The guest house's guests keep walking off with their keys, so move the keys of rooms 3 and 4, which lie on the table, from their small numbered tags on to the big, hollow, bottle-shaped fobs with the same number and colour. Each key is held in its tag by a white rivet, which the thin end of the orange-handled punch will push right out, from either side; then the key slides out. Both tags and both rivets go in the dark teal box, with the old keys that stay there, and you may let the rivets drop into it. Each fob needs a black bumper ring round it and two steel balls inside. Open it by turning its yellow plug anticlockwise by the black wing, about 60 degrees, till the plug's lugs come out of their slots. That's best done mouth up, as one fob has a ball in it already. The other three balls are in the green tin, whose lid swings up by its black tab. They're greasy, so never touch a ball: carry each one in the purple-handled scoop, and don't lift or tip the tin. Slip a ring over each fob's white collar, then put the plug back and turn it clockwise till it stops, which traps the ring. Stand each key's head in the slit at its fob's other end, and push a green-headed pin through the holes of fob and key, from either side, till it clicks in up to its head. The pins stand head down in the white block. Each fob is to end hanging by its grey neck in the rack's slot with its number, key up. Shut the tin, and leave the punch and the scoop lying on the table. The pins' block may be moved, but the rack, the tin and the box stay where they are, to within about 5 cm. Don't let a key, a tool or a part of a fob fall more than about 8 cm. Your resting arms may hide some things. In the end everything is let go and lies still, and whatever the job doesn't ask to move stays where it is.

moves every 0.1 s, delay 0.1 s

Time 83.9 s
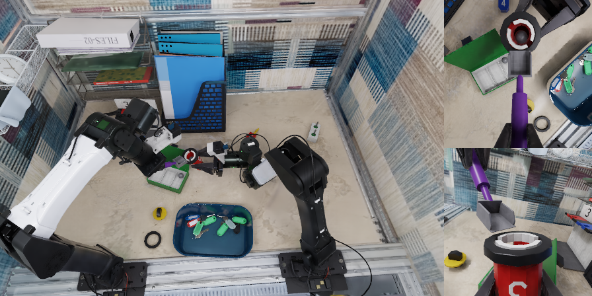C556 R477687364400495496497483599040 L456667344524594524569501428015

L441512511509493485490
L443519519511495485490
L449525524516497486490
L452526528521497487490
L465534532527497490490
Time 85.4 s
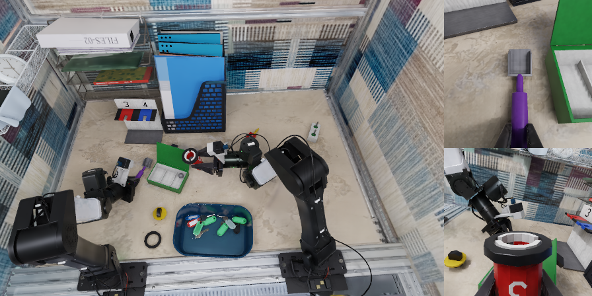C556 R477687364400495496497483599040 L422721364531559574593498463015

L499504505506498501490
L499502501504499501490
L500502498
L501503496
L501503496
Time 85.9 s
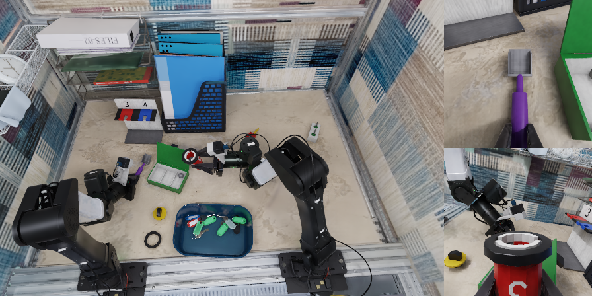C556 R477687364400495496497483599040 L421721366529554579593501464015

L501503496
L501503496
L501504496
L501504497
L501504497
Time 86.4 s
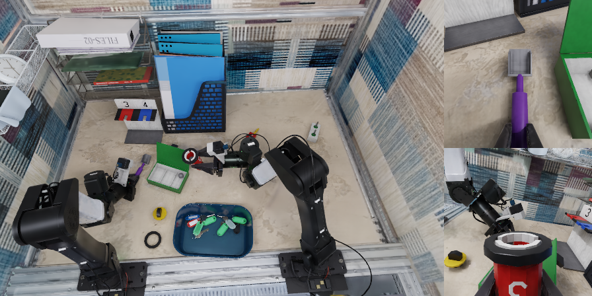C556 R477687364400495496497483599040 L421721366529553580594502465015

L501504497
L501504497
L501504497
L501504497
L501504497
L501504497
L501503497498500499521
L501503497498500499521
L501503498498500499517
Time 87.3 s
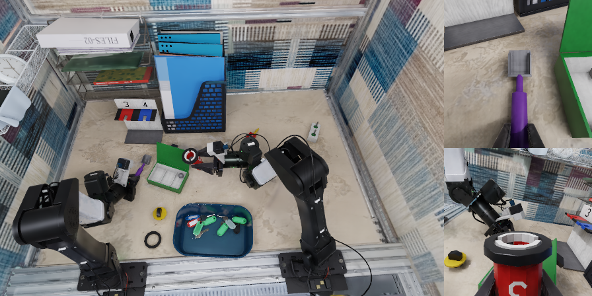C556 R477687364400495496497483599040 L421721366529553579594502465026

hold
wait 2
L496489495
L493478489
L500472478491499497500
L508467473484499493500
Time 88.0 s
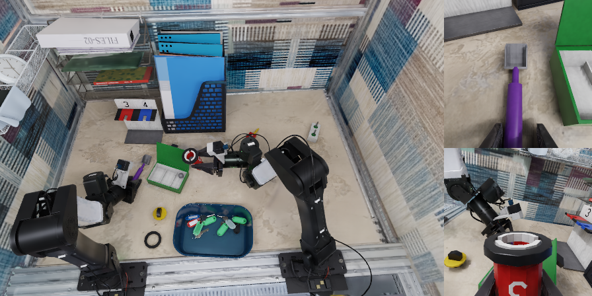C556 R477687364400495496497483599040 L421720362529557577594499466035

L519476469473498492500
L525486467464496491500
L529496460457494494500
L527499455455491499500
L525495454457488506500
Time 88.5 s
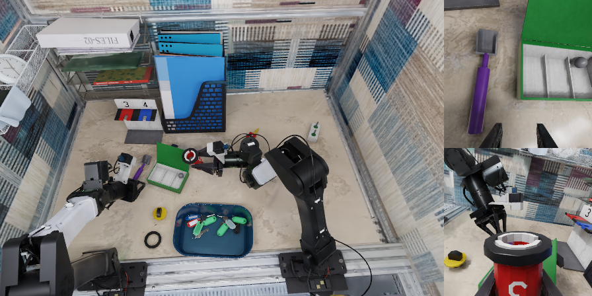C556 R477687364400495496497483599040 L431712352534577554593480470035

L523493455460487512500
L521492456464486519500
L518491458468485524500
L512490465476486525500
L506489473484486524500
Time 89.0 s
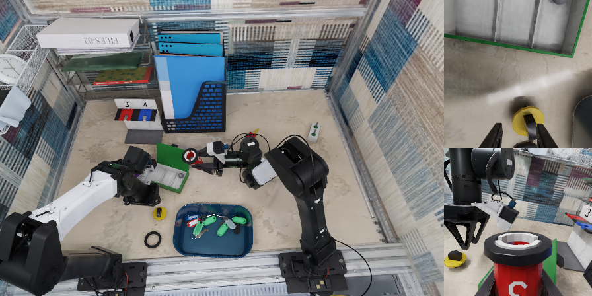C556 R477687364400495496497483599040 L446710334517598509598484485035

L498490486493488517500
L494491496498491510500
L494492504502493504500
L497492508504495501500
L500492510505497500500
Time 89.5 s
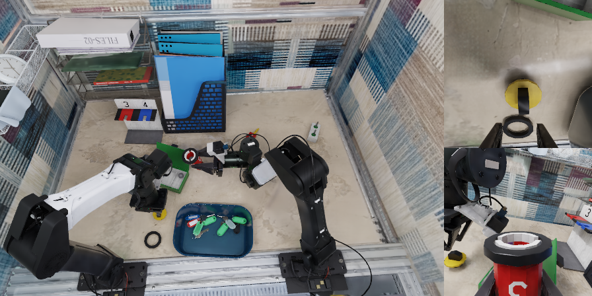C556 R477687364400495496497483599040 L447709327499600495600501493035

L501492511505498499500
L502493510504498499500
L501495507503499499500
L500497504
L500499502
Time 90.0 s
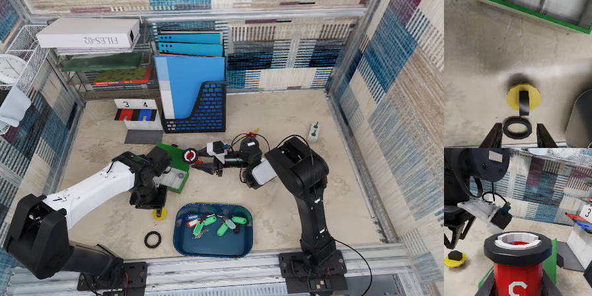C556 R477687364400495496497483599040 L447708329499600498600501496035

L501499501
L501499501
L501499501
hold
hold
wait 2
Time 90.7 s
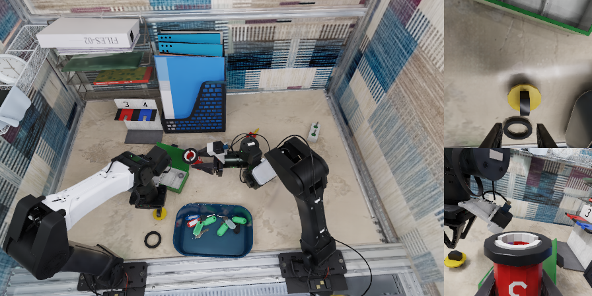C556 R477687364400495496497483599040 L447707329499600499600501496035

hold
L503511499500499499500
L506522497
L504531495
L502536494
L503527496
L504518498
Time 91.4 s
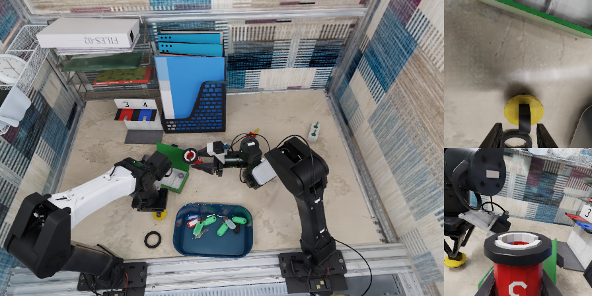C556 R477687364400495496497483599040 L447714329500600500600500497035

L503510498
L502508495
L500509492497500502500
L500509492497500502500
L499508492497500502500
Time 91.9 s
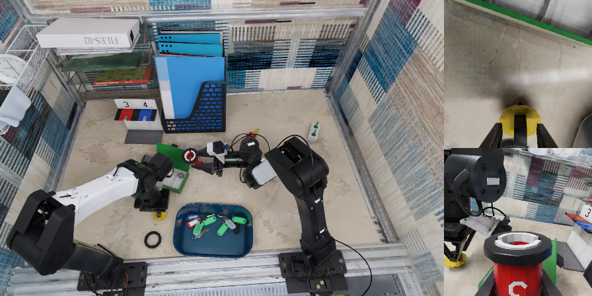C556 R477687364400495496497483599040 L448716330501600502600499497035

L498505495
L499502498
hold
hold
L500500499500500500465
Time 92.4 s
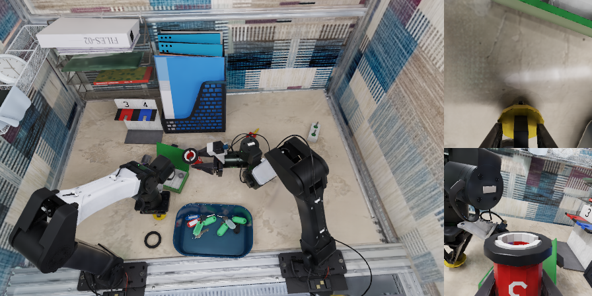C556 R477687364400495496497483599040 L448717329499600500600501498035

L500500499500500500465
L500500500500500500486
L500499500500500500489
L500499500500500500489
L500499500500500500489
L500486500
L500473500
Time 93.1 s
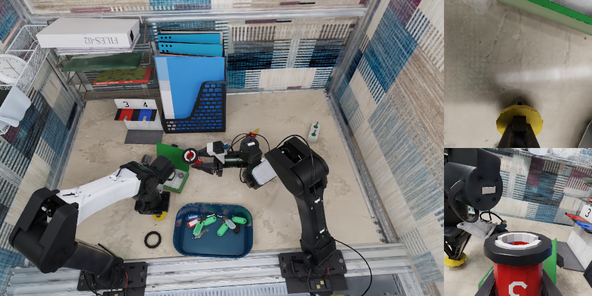C556 R477687364400495496497483599040 L448718329499600499600501498011

L504450504502499496490
L508432508504498492490
L510420508506498487490
L510417503504498485490
L514424509503499485490
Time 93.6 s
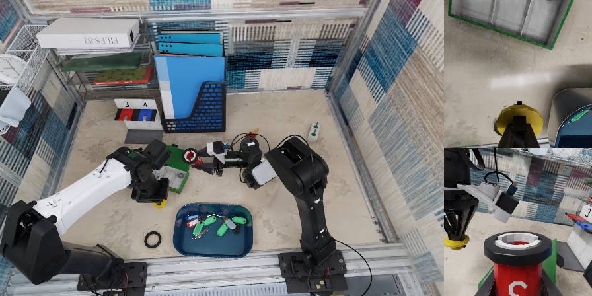C556 R477687364400495496497483599040 L451697333507600506600493498011

L521430518503499485490
L531443531503500485490
L538455542502501486490
L541467548502501487490
L542472551503501487490
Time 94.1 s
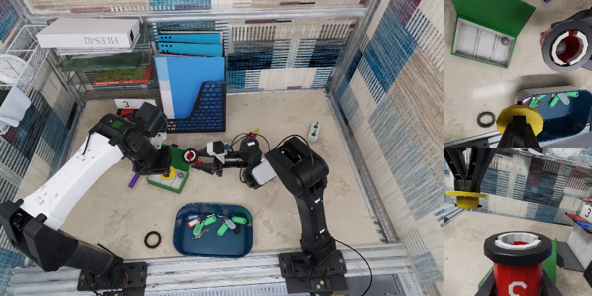C556 R477687364400495496497483599040 L462673346524596514597476498011

L534486539503500489490
L527497528503500491490
L515501514502500493490
L510498510503500494490
L506496507502500495490
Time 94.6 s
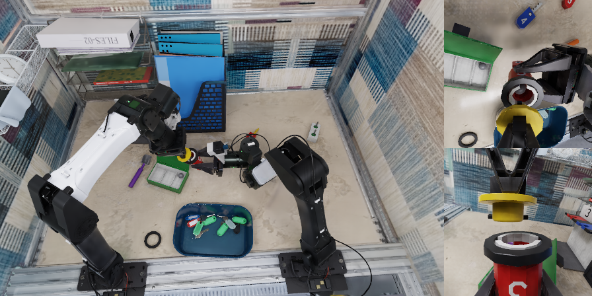C556 R477687364400495496497483599040 L472671358532593516595468497011

L505496506502500496490
L504496505502500497490
L504496506502500497490
L503496505502500497490
L502497504
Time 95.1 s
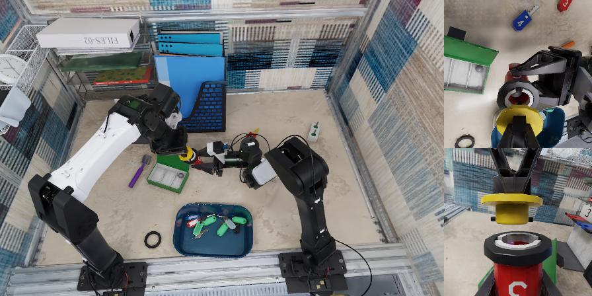C556 R477687364400495496497483599040 L473671359534593517594466497011

L502498502
hold
hold
hold
hold
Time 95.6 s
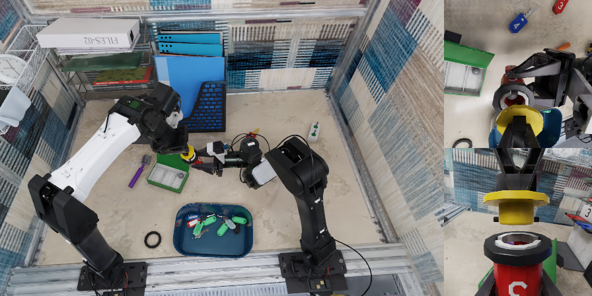C556 R477687364400495496497483599040 L474670360536592518593465496011

L497503502
L496507503501499500490
L497508503
L498506501
hold
L499497501
L499498500
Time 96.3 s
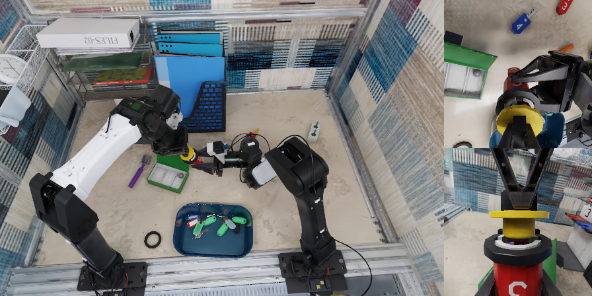C556 R477687364400495496497483599040 L474673361535592518593465497011

L498498499
L498498499
L498497499
L498497499
L499497499
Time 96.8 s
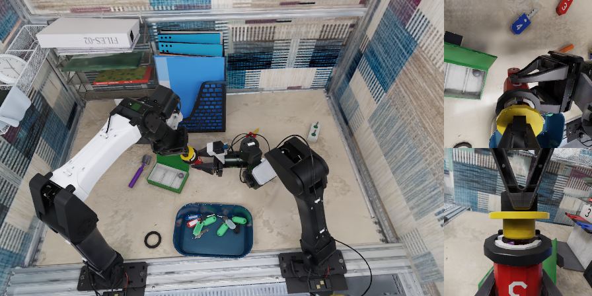C556 R477687364400495496497483599040 L474673361535592518593465497011

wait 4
L501502500499500500490
L502504500498500499490
L502505500
L502506501
L503506500
L504506500
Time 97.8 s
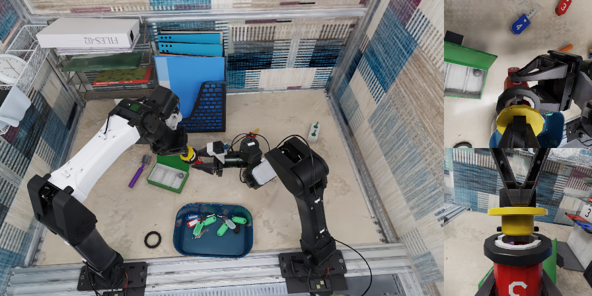C556 R477687364400495496497483599040 L473673360536592518593464497011

L502506500
L500506501
L499505501
L498505500
L499505499
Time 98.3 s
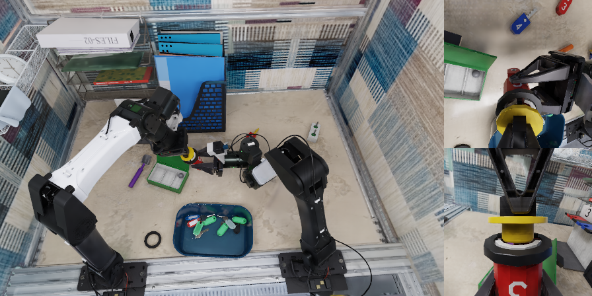C556 R477687364400495496497483599040 L474674361537591518593463497011

L500505498
L501505498499500503490
L502506499499499504490
L503507500499499507490
L503508502499498509490
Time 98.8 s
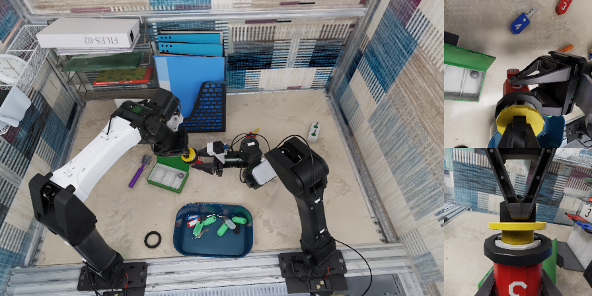C556 R477687364400495496497483599040 L474675361537591518593463497011

L504509502498497510490
L504509502498497510490
L503508501498497508490
L502506501498498505490
L501505501498498504490
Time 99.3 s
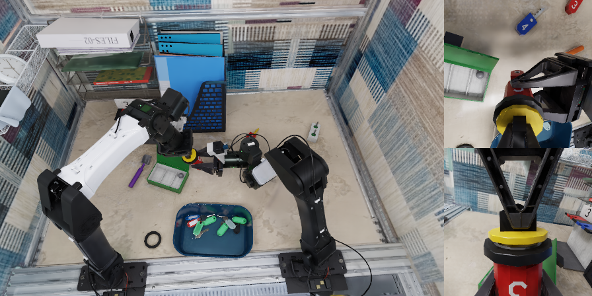C556 R477687364400495496497483599040 L475676361528594519596472498011

L502504501498499503490
L502505501498499502490
L502505500
L501503500
L501502500
